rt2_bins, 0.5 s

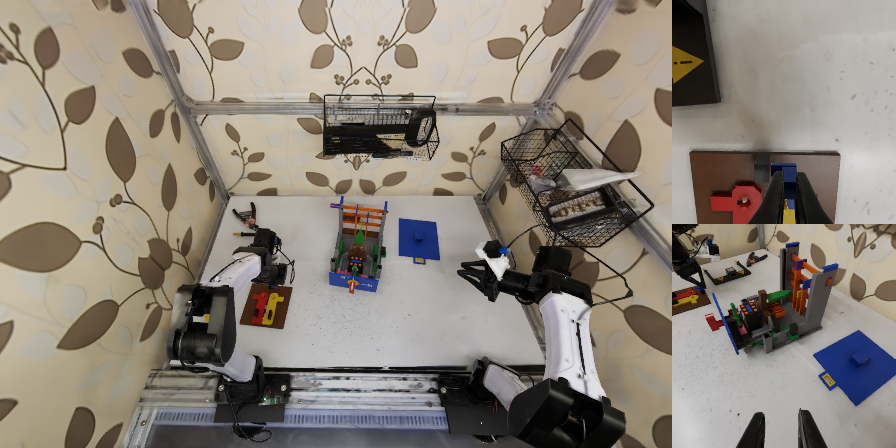R 245 -262 241, 57 70 -43, 78 -63 0, 20. L 311 280 56, 26 -4 -96, -10 -100 1, 9. Camera -127 70 889, 63 1 -78, 1 -100 -1

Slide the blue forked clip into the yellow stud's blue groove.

0 128 128 128 128 128 128 197 128 127 120 128 126 128 255
